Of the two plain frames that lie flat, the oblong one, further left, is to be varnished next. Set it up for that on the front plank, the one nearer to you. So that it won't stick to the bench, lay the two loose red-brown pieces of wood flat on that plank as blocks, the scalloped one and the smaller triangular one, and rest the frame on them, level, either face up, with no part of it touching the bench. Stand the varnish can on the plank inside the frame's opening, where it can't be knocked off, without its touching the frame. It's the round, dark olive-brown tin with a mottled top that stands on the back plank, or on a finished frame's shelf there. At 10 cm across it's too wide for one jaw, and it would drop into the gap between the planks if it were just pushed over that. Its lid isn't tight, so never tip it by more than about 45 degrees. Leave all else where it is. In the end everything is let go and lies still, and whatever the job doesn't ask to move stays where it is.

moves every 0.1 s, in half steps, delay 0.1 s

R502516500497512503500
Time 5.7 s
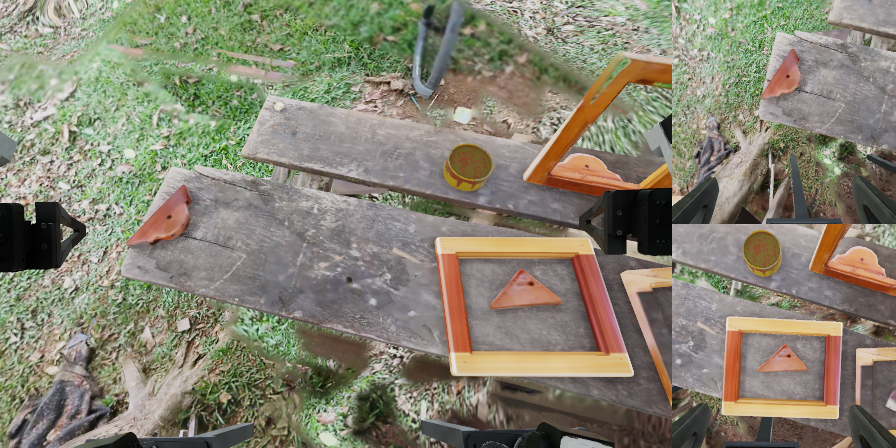C564 R588601299500589546600499502094 L410601295498588548600502501094

R502532500495524505500
R501568498488550511500
R503590497485570514500
R505604495483584516500
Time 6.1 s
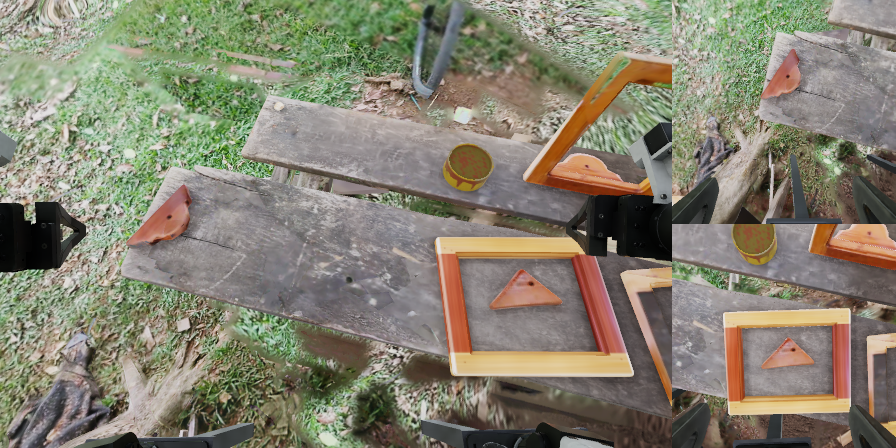C564 R587610298501592538599503490094 L410601295498588548600502501094

R505608495483592516500
R503612497481596517500
R502616500479596517500
R502622501477594518500
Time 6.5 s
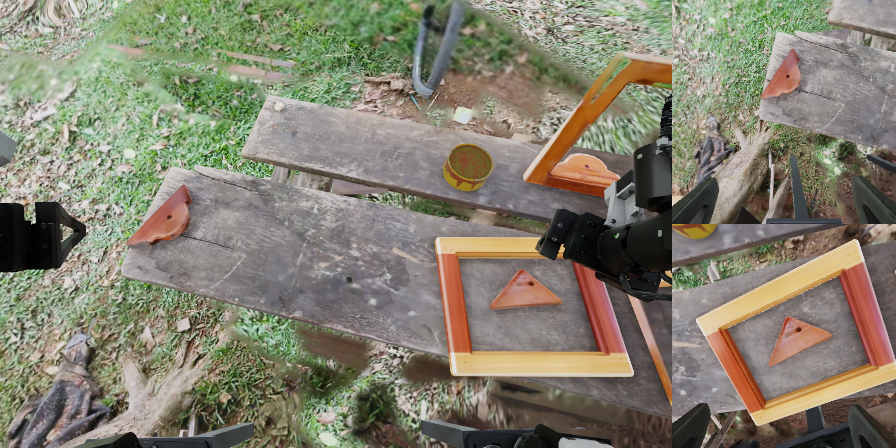C564 R586627296505597524590507456094 L410601295498588548600502501094

R500626498477594518500
R499610496479582515500
R497594497482570512500
R497566497486550510500
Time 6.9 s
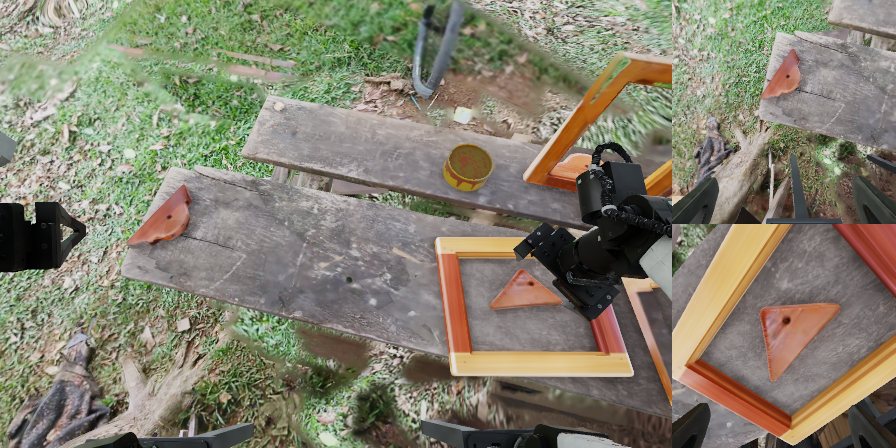C564 R586650294503600506559503419094 L410601295498588548600502501094

R496550491488534509500
R498526490491522506500
R499516488493514506500
R500508490493510504500
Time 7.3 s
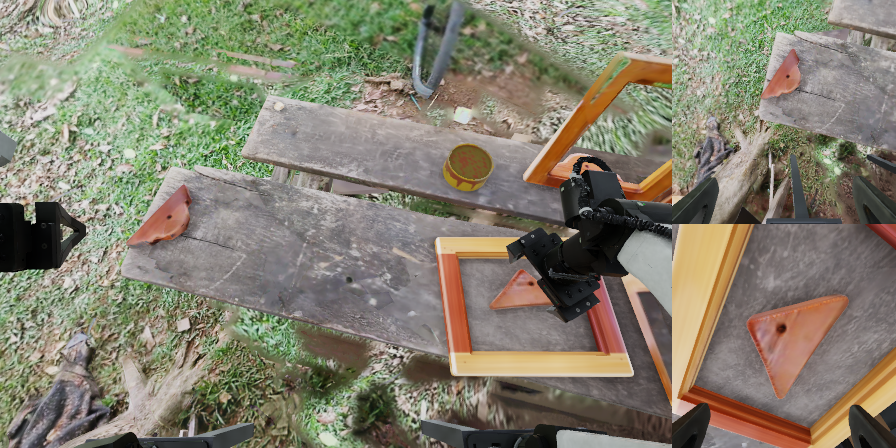C564 R586656295501600502546501411094 L410601295498588548600502501094

R499508488493508504500
R499508486493506504500
R499506486493506504500
R499506486493504504500
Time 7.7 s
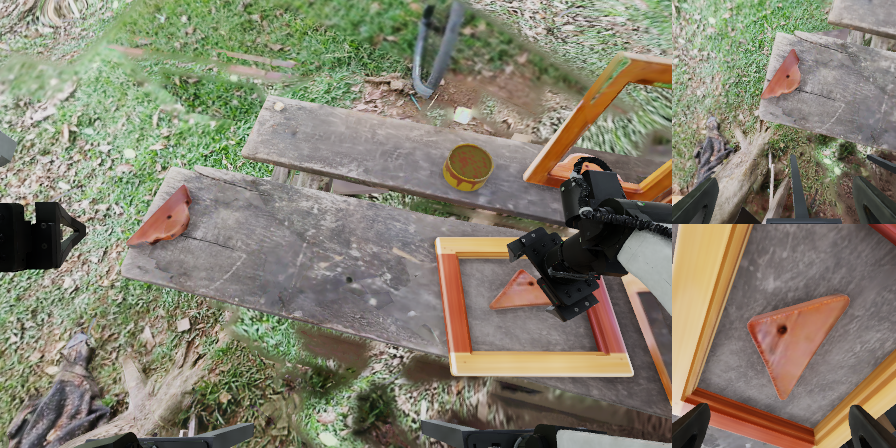C564 R586657295501600502544502410094 L410601295498588548600502501094

R499506486492502502500
R499504488494500501500
R497502488
R497500488
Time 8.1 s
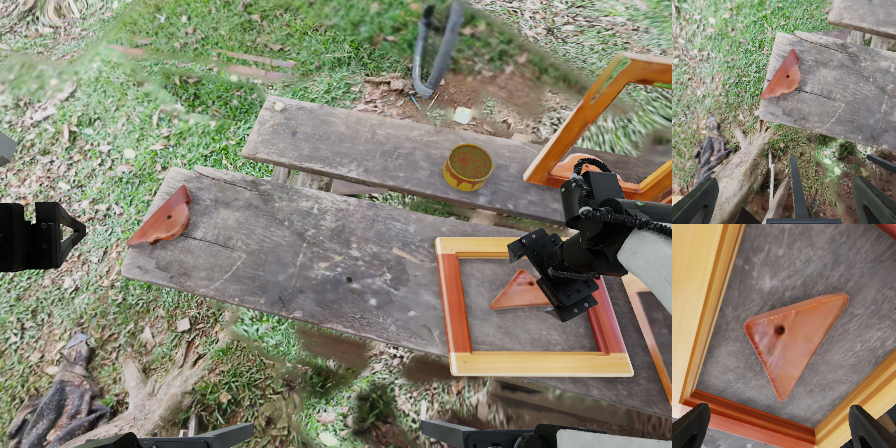C564 R586657295500600501543501410094 L410601295498588548600502501094

R498500490
R500498492
R499498494
hold
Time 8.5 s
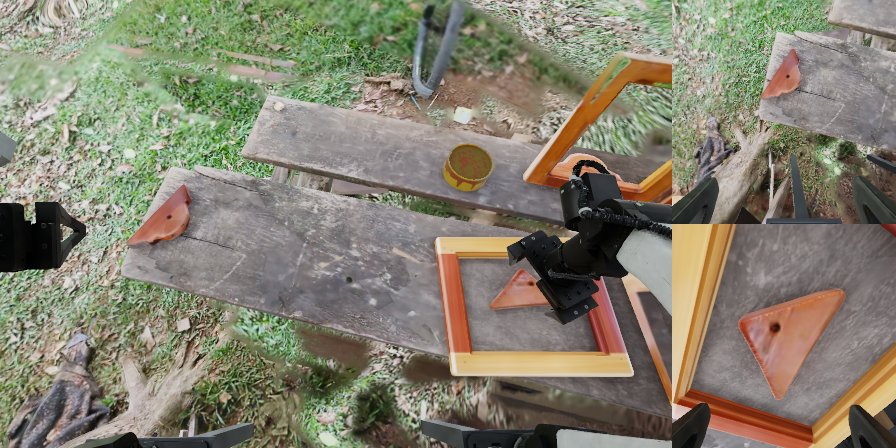C564 R586658294500600500543500410094 L410601295498588548600502501094

hold
hold
hold
R499516506502504500500
R499534513504506499500
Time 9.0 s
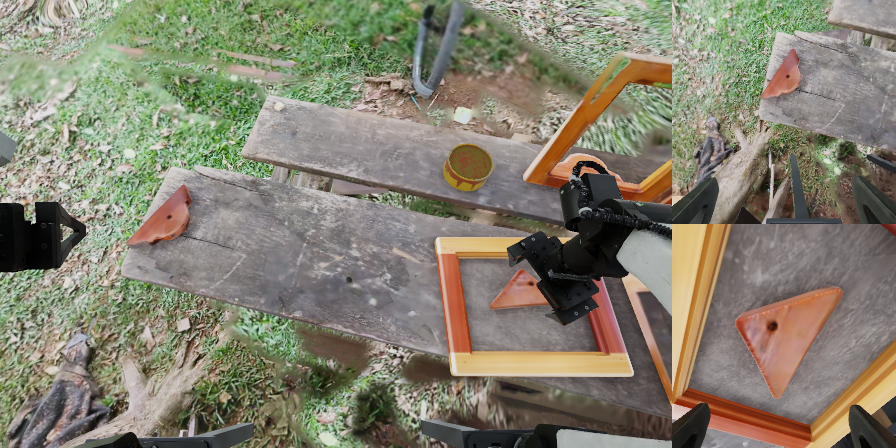C564 R586658293500600499543499410094 L410601295498588548600502501094

R495556515506510499500
R496570528510512500500
R497566531512508499500
R498556533514504499500
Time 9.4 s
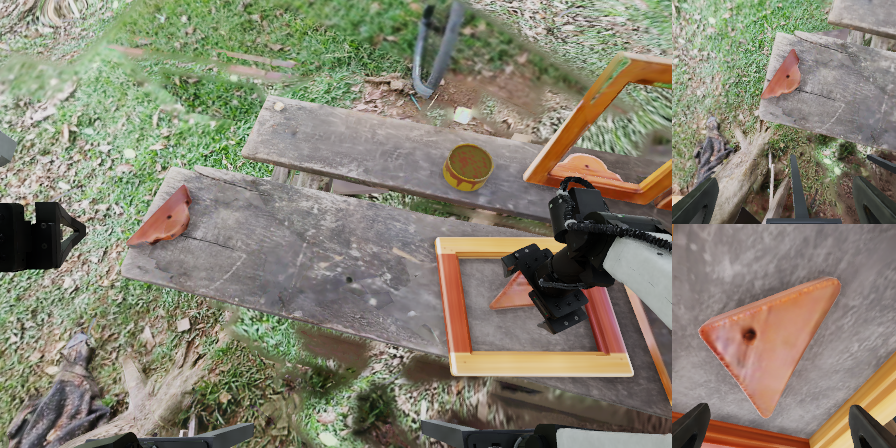C564 R585665290499600495539496408094 L410601295498588548600502501094

R498544533512500499500
R498540527510500498500
R498528527510500498500
R498516525510500498500
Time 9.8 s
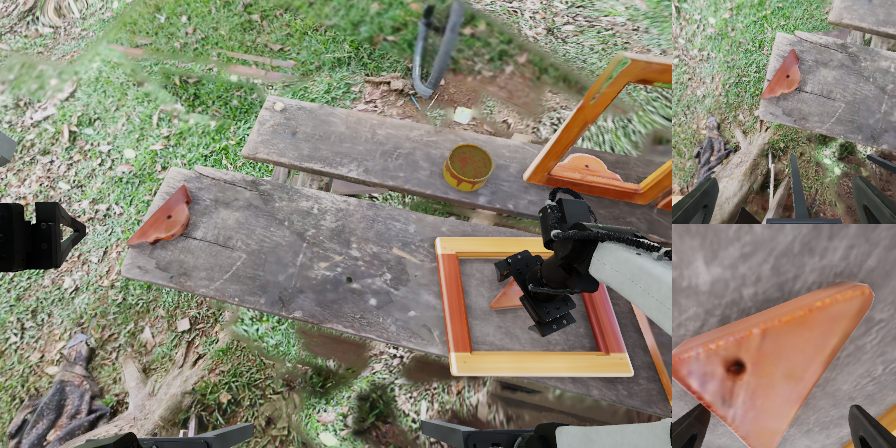C564 R585673290499600495537495407094 L410601295498588548600502501094

R498506527510498498500
R498504525510498498500
R497504523510498498500
R497504523508498498500
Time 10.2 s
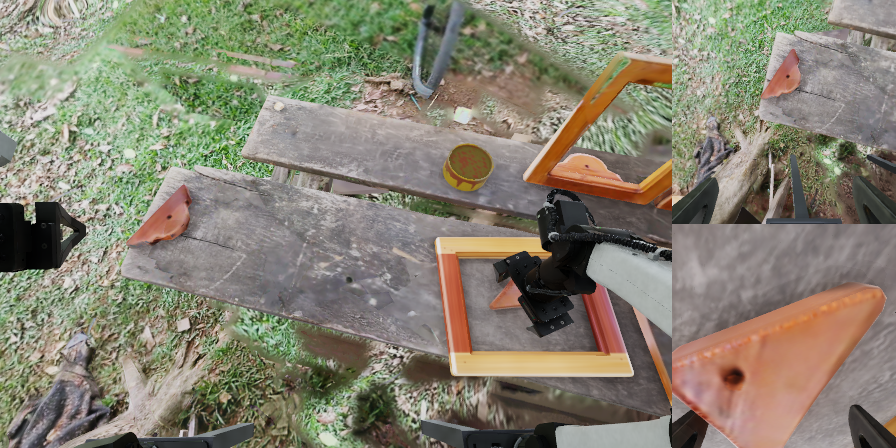C564 R585674291499600496537496407094 L410601295498588548600502501094

R498504519506500499460
R501504512504500499460
R502500510504500499460
R503500503502500500477
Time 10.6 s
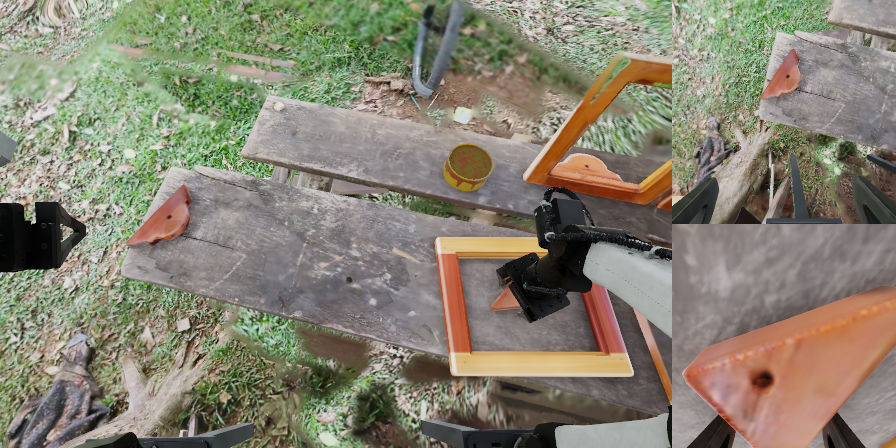C564 R585674293499600498538499407057 L410601295498588548600502501094

R503500503502500500478
R503500503502500500478
R502484500500500500490
R501468494498500500490
R501444494
R500420490496500499490
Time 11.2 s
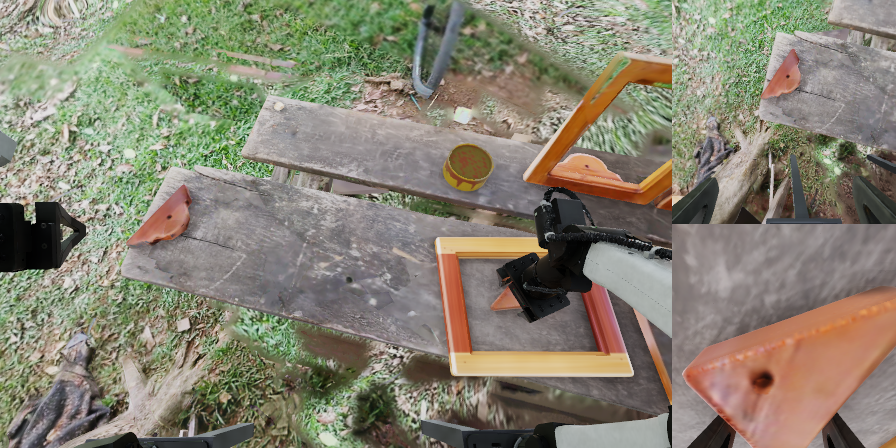C564 R585674293499600498538498407057 L410601295498588548600502501094

R502414500500500500490
R502420501504500499490
R500446492
R500462484
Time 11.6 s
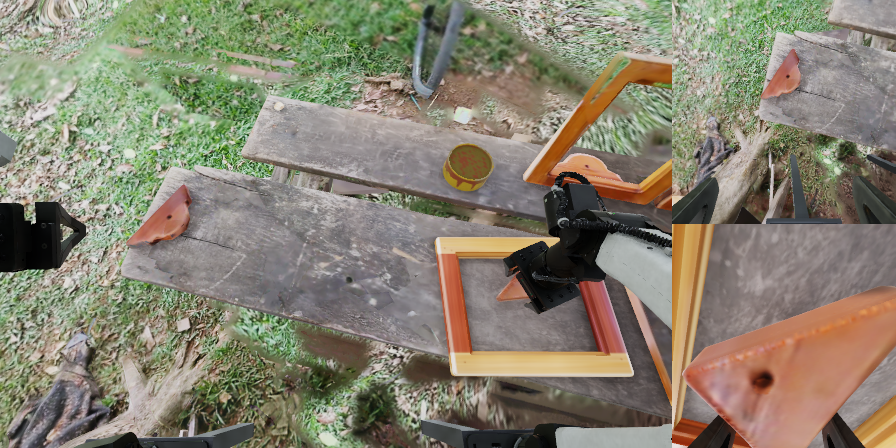C564 R585666295500600500538501407057 L410601295498588548600502501094

R501470485
R502470489
R500470492
R500470492
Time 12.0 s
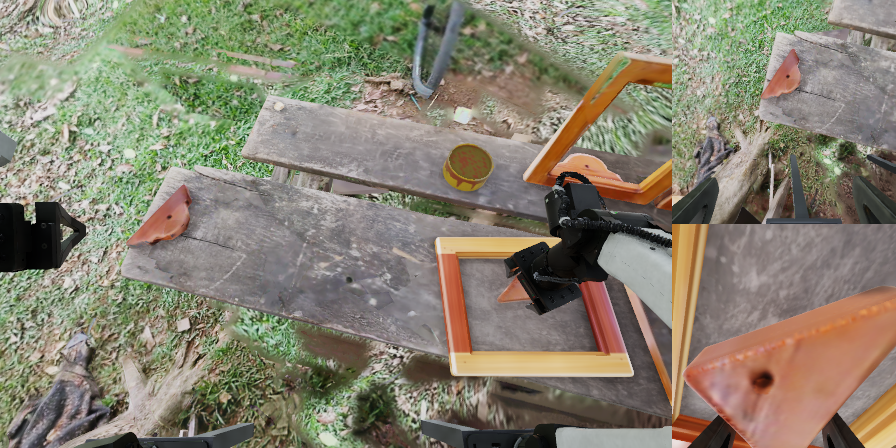C564 R585665294499600499538499407057 L410601295498588548600502501094

R501472494
R501482496
R501492496
R501500496
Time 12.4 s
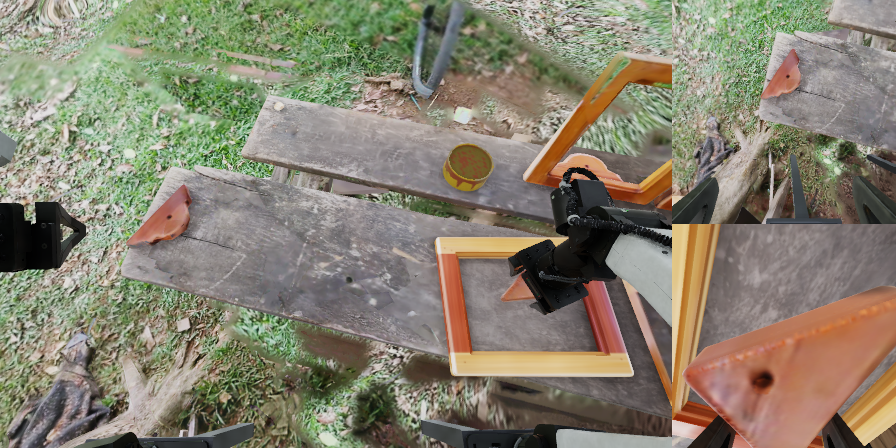C564 R585662294499600500538500407057 L410601295498588548600502501094

hold
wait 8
R485500506500488500490
R468502505500476500490
R432502510500448500490
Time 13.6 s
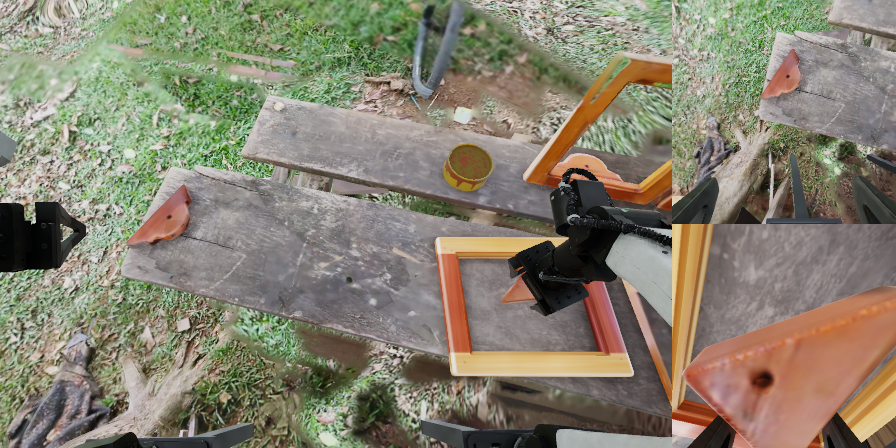C564 R584662294499600499539500408057 L410601295498588548600502501094

R404504510500426500490
R384504513500410500490
R380506512498406499490
R380510512496404499490
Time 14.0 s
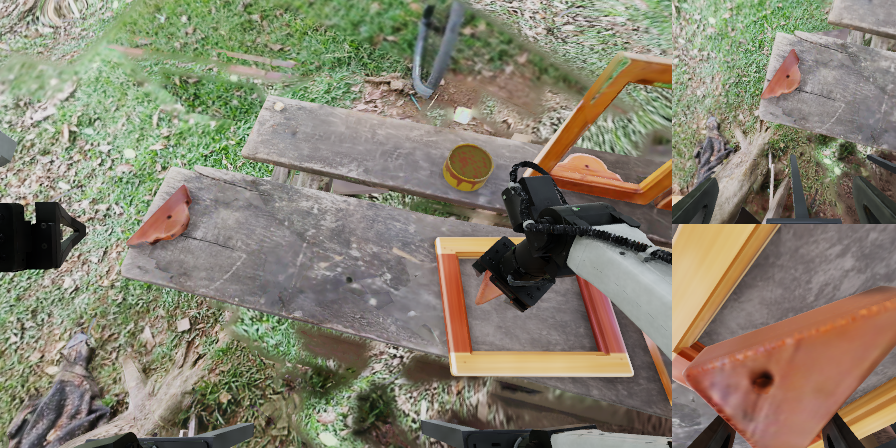C564 R568660296499600501570501429057 L410601295498588548600502501094

R381514509493404497490
R384514507493404497490
R384514505493404496490
R404520502495412495490
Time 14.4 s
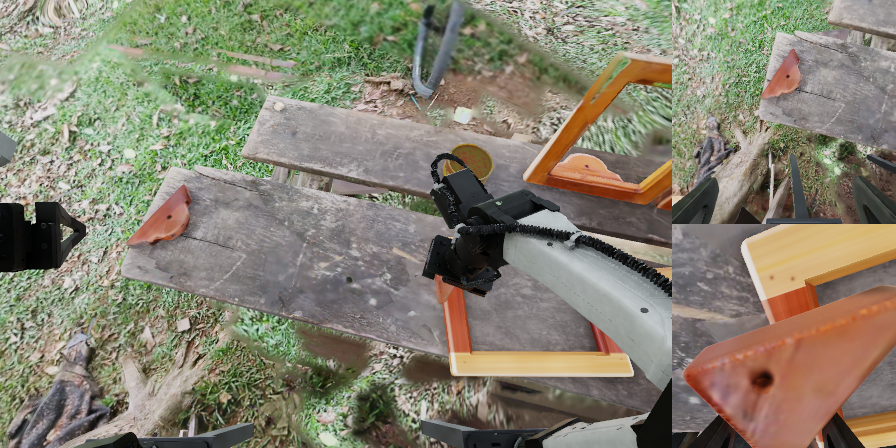C564 R546660299499600502596502472057 L410601295498588548600502501094

R424524499495420495490
R449544500495448495490
R460558505497472497490
R475574508500488498490
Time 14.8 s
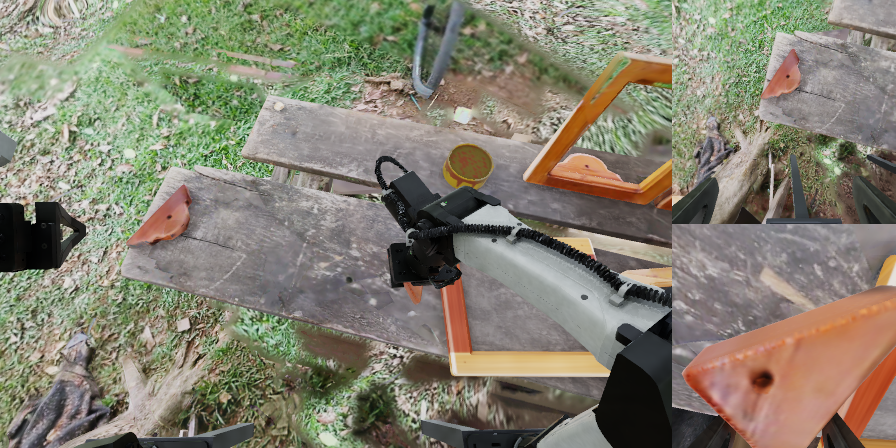C564 R533662299499600500600501507056 L410601295498588548600502501094

R480580513502492501490
R493576504500496500490
R503574493495496497490
R504558491495496497490
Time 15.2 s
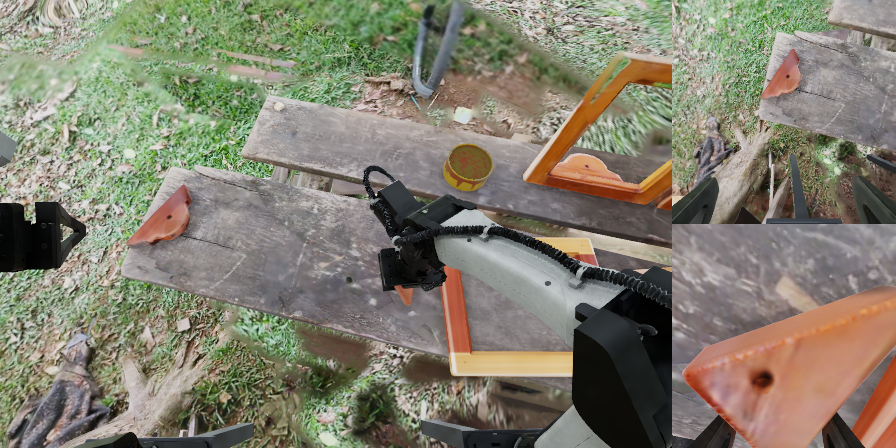C564 R531670300499600500600501510056 L410601295498588548600502501094

R503544493
R501534494
R503532493
R504532491
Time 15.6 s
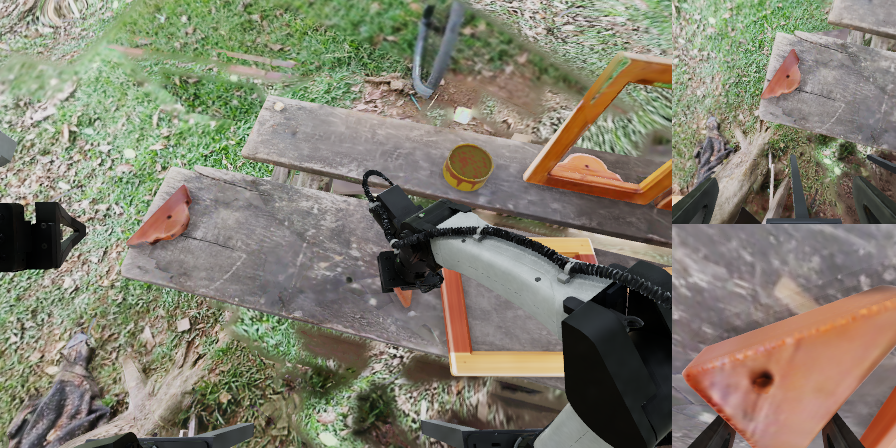C564 R531672300499600500599500510056 L410601295498588548600502501094

R504528491
R501518494
R501514494
R503514493
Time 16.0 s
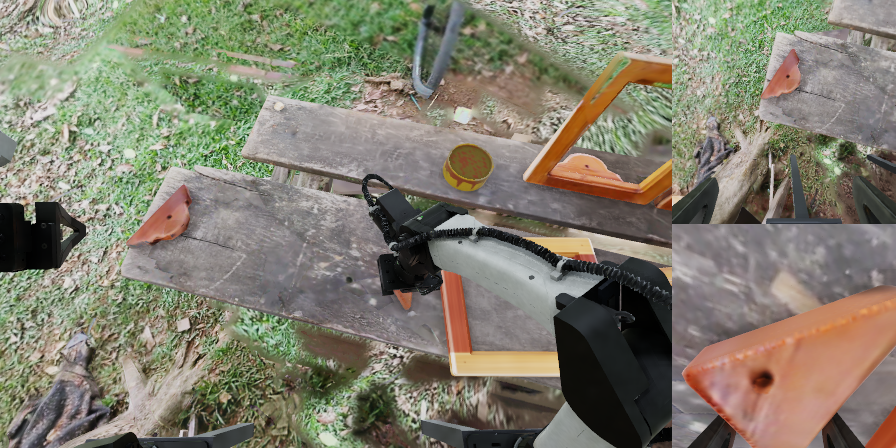C564 R531674300500600499599500511056 L410601295498588548600502501094

R503514493
R503514493
R503514493
R503514493
R503514493
R503514493
R503514493
R503514493
R503514493498498499524 L501516514497506503500
R503514493498498499524 L500532527493512504500
R503512493498500499519 L501572557483524508500
R503512493 L501606584478536511500
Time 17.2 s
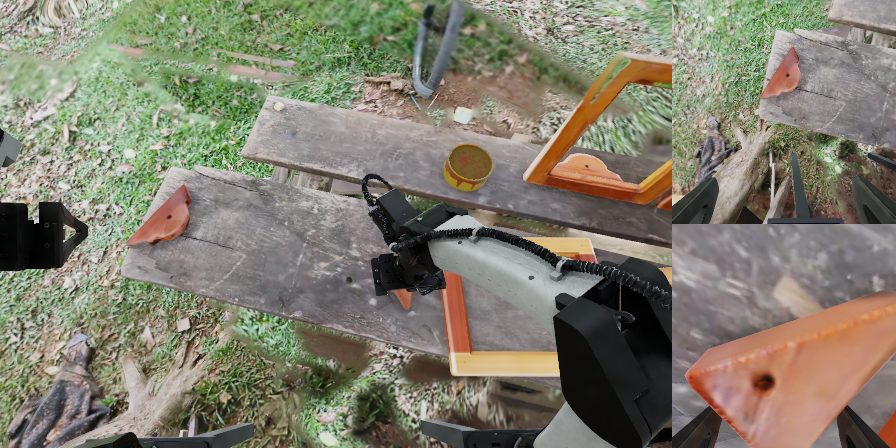C564 R531674300500600500599500511079 L410603297498589546600503499094

R505494488495500497500 L503630600472544513500
R508478484493500496500 L502634606472546513500
R508450484493500496500 L504632604473548515500
R510422481493500496500 L505632600473548515500
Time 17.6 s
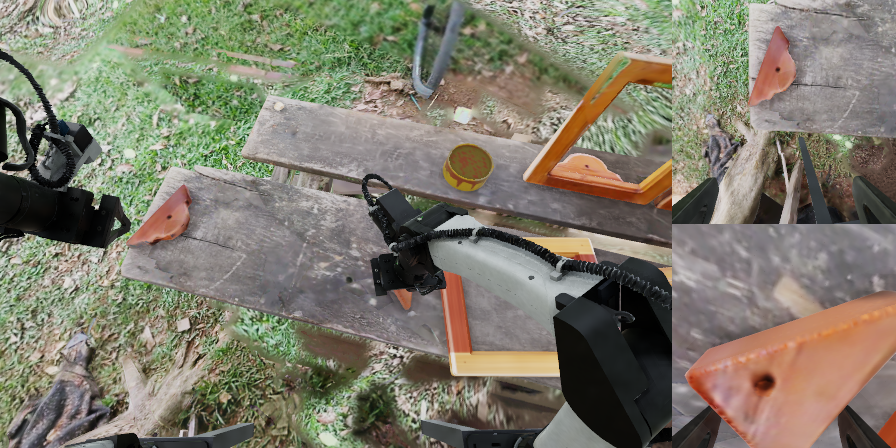C564 R531674300500600500599500511079 L410624310503596528598503479094

R523382503503500497515 L502624598473548515500
R539352526516498500515 L501616598475546514500
R573362575544500504508 L500600586476542512500
R605390615563500508500 L502590569476538510500
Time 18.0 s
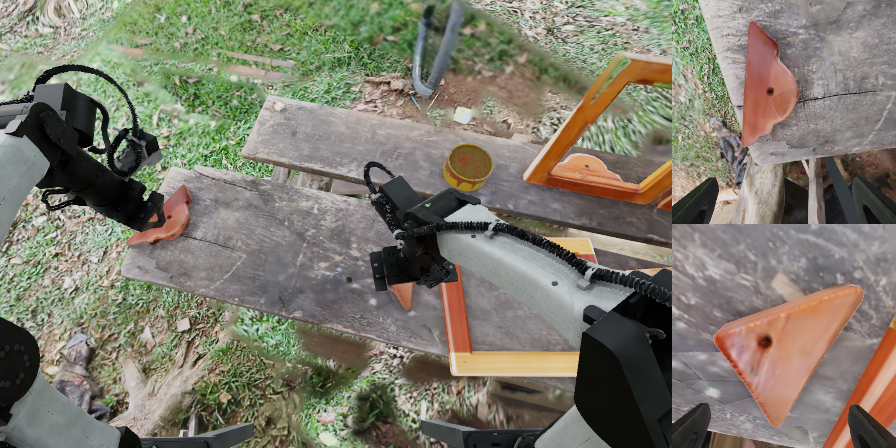C564 R533663302501600502599499513094 L411647326503599510591501458094

R629424628571502506500 L503564549481528508500
R629446630575500505500 L506548527483520506500
R618448635579498504500 L506526499484512504500
R612436644586498507500 L505512486486508501500
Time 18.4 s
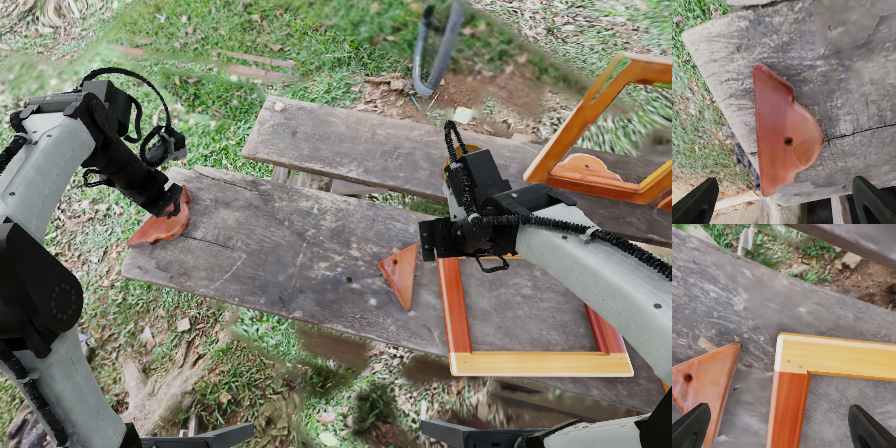C564 R555657316499596528600498508094 L411658338501600506585503447094

R599438660590498508500 L505508478486506501500
R585444669591498510500 L505506478486506501500
R546462662582498507500 L505508478488504501500
R515486651570498508500 L506508480488504501500
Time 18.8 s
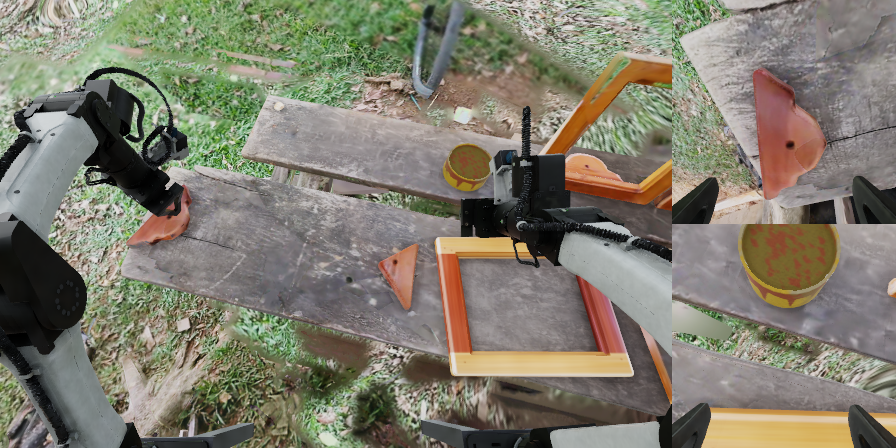C564 R574658334501582557600497502094 L411658338500600505584503446094

R495500610549496507500 L506508480488504501500
R492498578536496506500 L505508485490502500500
R490472556530496505500 L502506491494502499500
R491460541526496506500 L501502496
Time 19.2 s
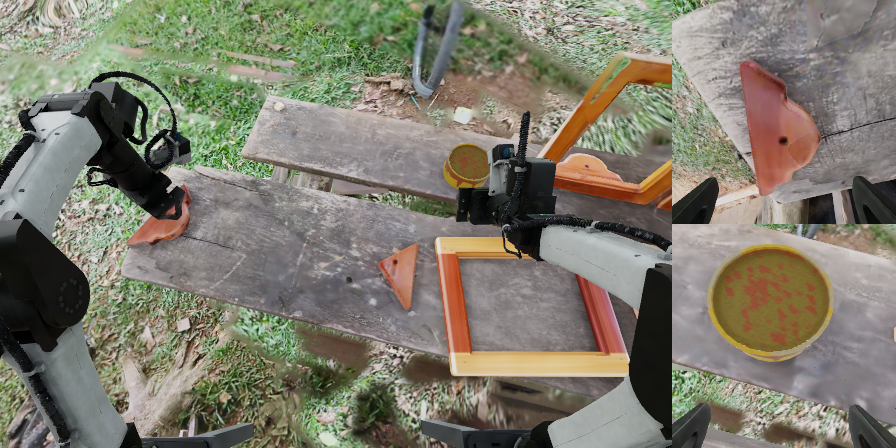C564 R575665346501573568600497501094 L411659336500600500583500444094

R493458532520496506500
R494464526518496506500
R493466522515496505500
R493468522515496505500
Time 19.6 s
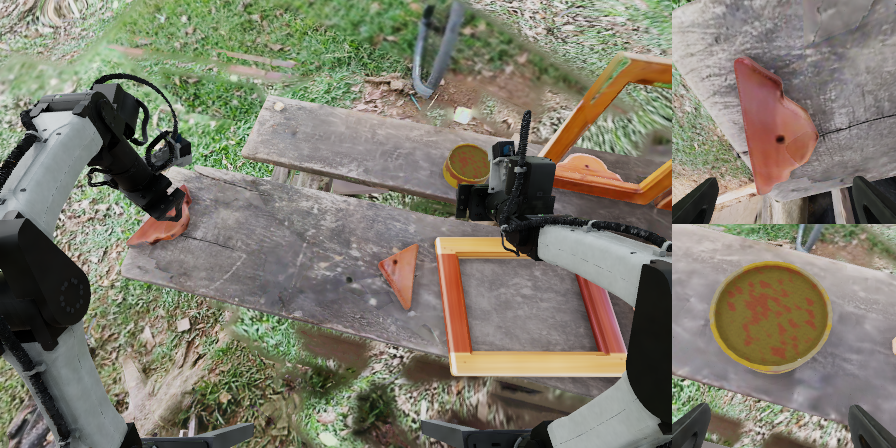C564 R575664348501570571600497501094 L412659335500600499583500444094

R492472518512498505500
R495478514509498504500
R498482509507500503500
R499486506
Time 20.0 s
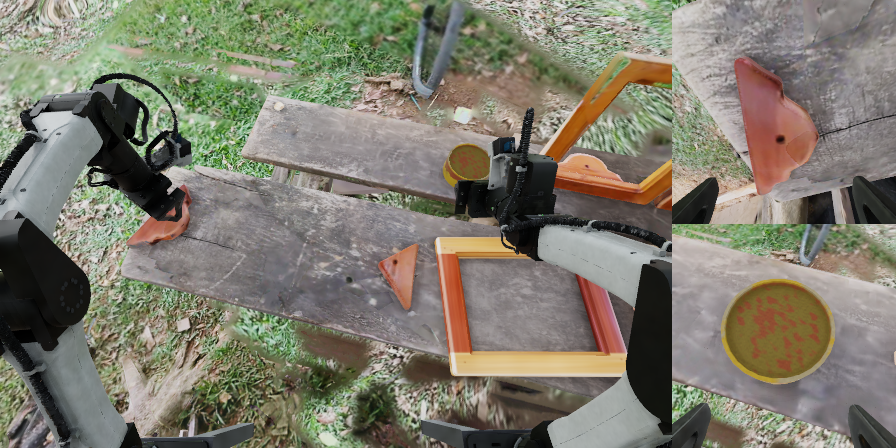C564 R574662349499567574600499503094 L412659335500600499583500444094

R501488504
R500490502
R502492501
R502492501
R500492502
R500492502
R500492502
R500492502
R502492501
R500492502
R500492502
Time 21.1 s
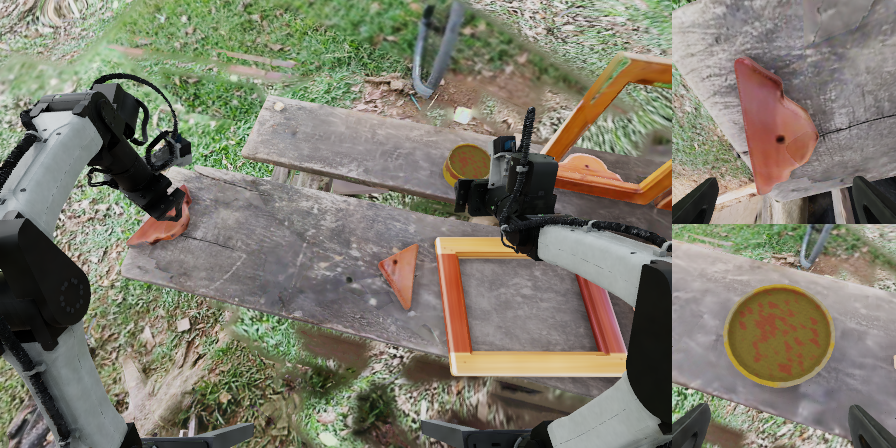C564 R574662350498566575600499503094 L412659335500600499583500444094

R500494502
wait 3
L497516505502500501500
L494534508504500501500
L493558506
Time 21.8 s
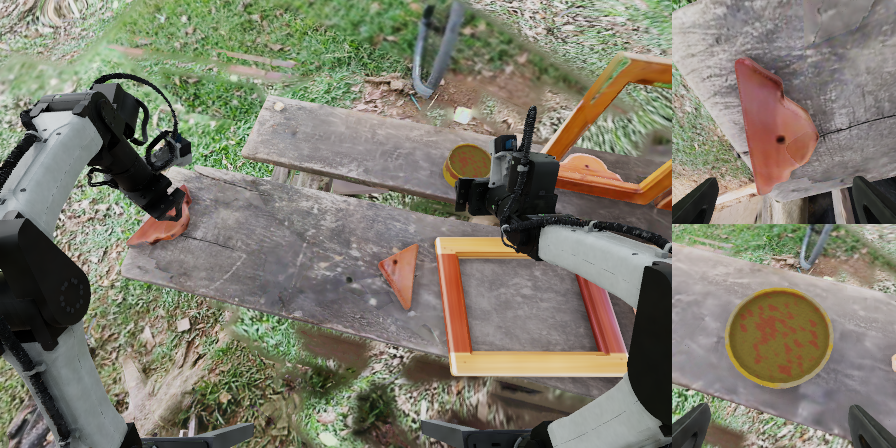C564 R574661350498566575600500503094 L412659336500600500583500444094

L492574500504498501500
L494570499504498501500
L495560503504500501500
L495546505504500501500
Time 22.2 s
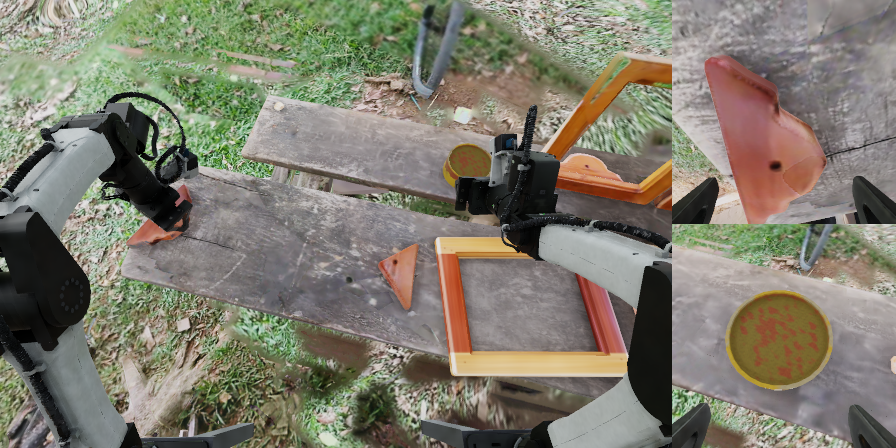C564 R574660351498565576600500503094 L412668334500600499583499444094

L496546501
L497540497
L497532495
L495522497
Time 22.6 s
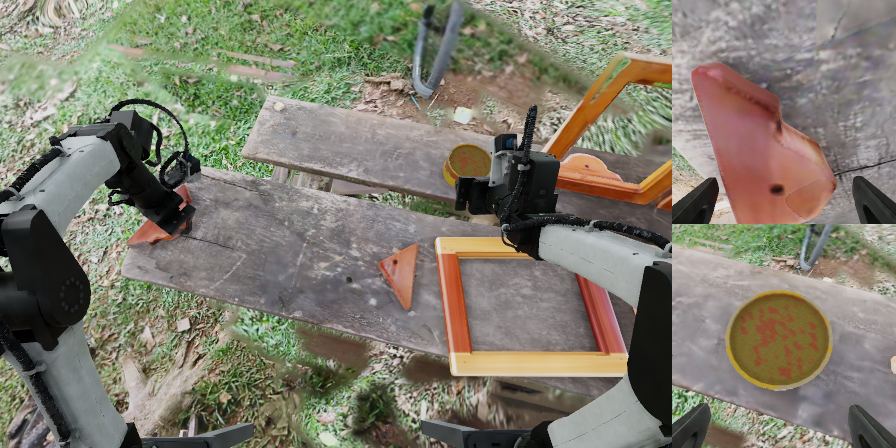C564 R574660351498565576600500503094 L412673335500600501583501444094

L497520495
R500504498 L496520493
R500502498 L498520490
L496518493496500499460
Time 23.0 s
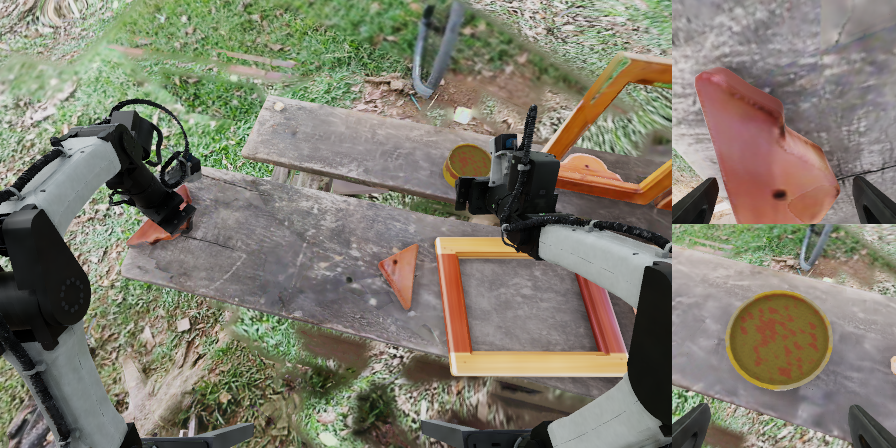C564 R574660351498565576600500503094 L412673335500600502583501444094

L497512495496500499460
L498506499498500500473
L497506497498500500477
L497506497498500499477
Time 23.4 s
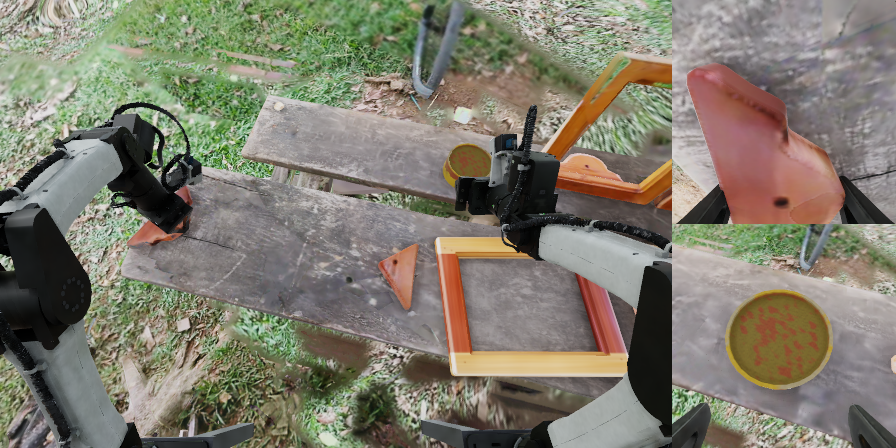C564 R574661350498566575600500503094 L411675335499600501583501444071

L498506499498500499477
L499486494496500499490
L497464488494500499490
L498450492496498499490
L499438496498498500490
L500442498
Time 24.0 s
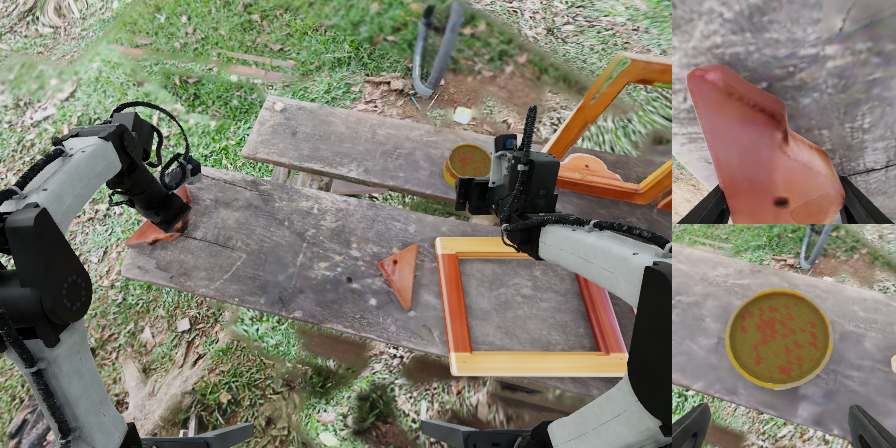C564 R574661350498566575600500503094 L411673335500600499582500443071

L501452498
L502464491
L503466493
L501466496
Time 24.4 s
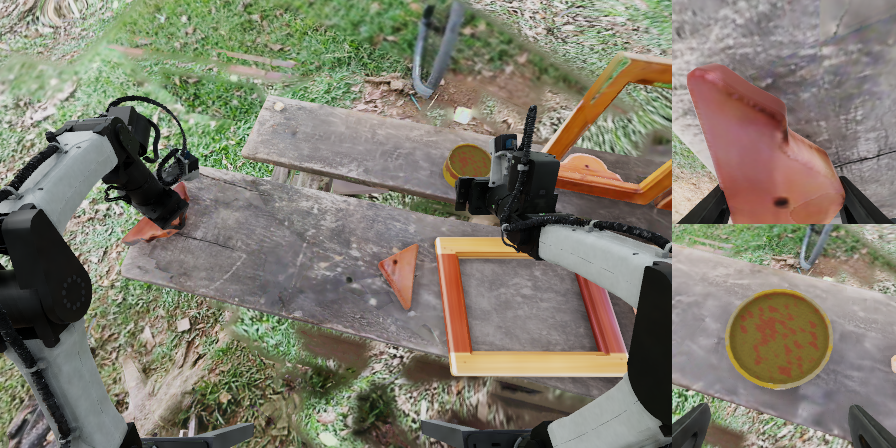C564 R574661350498566575600500503094 L411671335500600499582500443071

L501466498
L502468500
L502472500
L502478500
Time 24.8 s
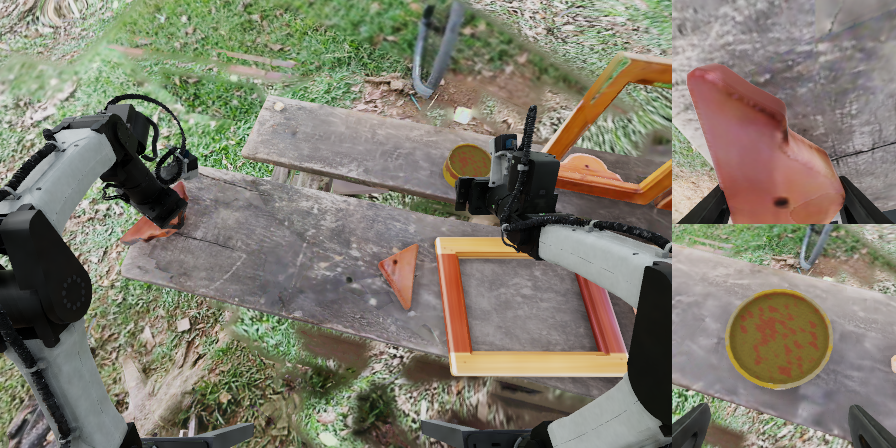C564 R574661350498566575600500503094 L411669334500600498582499443071

L502482501
L501482504
L501484504
L501486504
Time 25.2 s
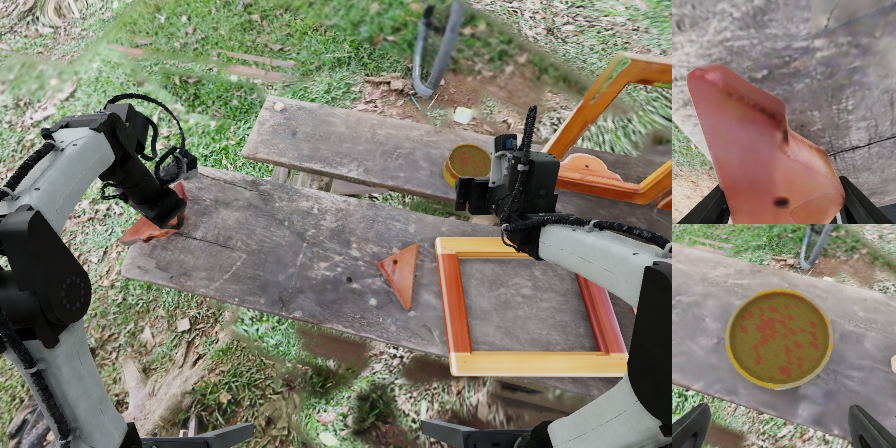C564 R574661350498566575600500503094 L411668334500600498582499443071

L501492504
hold
L502506501
L502504501
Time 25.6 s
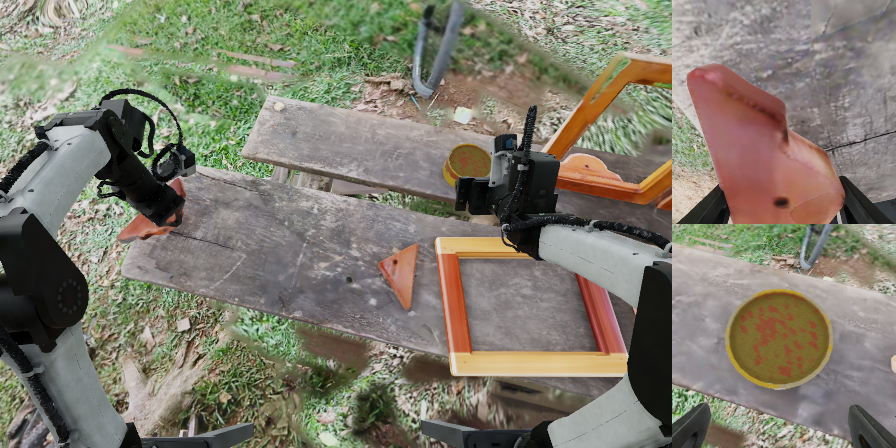C564 R574661350498566575600500503094 L411666334500600499583500444071

L500504500
L500506500
L500504500
L500504500
L500504500
L500504500
L500504502
L522504499500494500490
L544504496502488500490
L593504484502476500490
L639502478502468500490
L667494477504464499490
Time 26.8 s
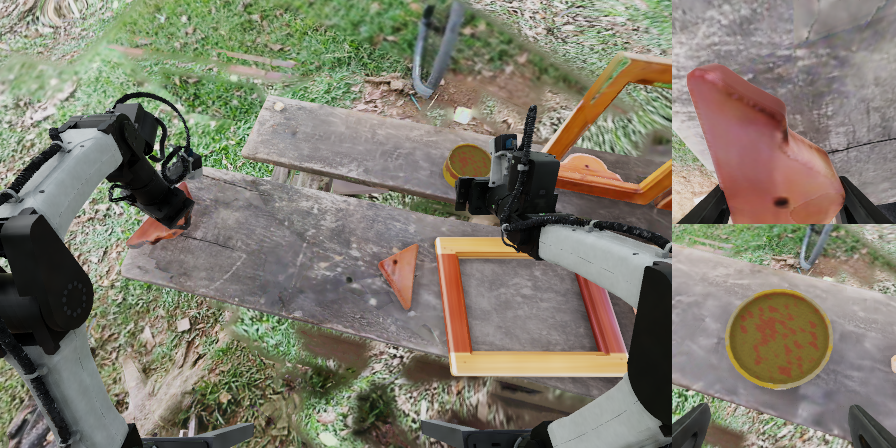C564 R574661350498566575600500503094 L418668332499600497586499450071

L674490482508460500490
L665494478508458500490
L658498473506454499490
L637502478504458499490
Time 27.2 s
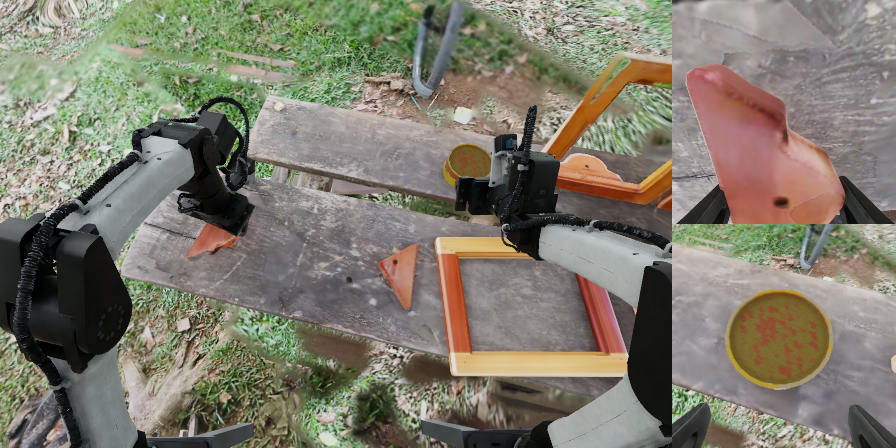C564 R574661350498566575600500503094 L447667327498600498592501461071

L620506484504462499490
L582526501505476497490
L553554506503486497490
L523574501498494499490
